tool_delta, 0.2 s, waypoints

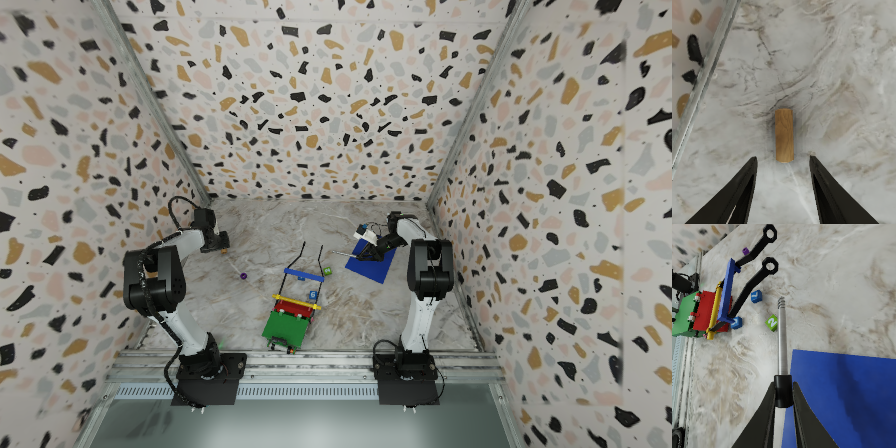R 126 781 492, -72 69 -7, 26 36 90, 17. L -449 812 559, -16 87 47, 94 0 33, 54. Camera 872, 3 76 64, 100 -4 0

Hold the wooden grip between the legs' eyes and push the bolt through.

R517493500508504504483 L500500500500500500501
